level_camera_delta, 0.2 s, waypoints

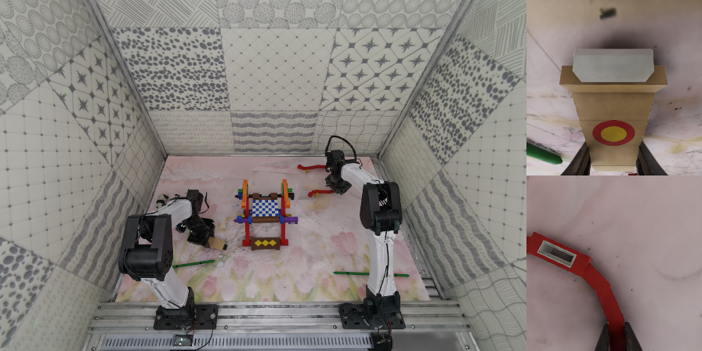R 356 861 631, 29 91 28, 59 6 -80, 14. L -212 865 372, 24 97 -8, 30 0 95, 40. Camera 881, 0 77 64, 100 0 0

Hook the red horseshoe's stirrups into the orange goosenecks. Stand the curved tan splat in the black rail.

R500498499500500500486 L500497500501500500460
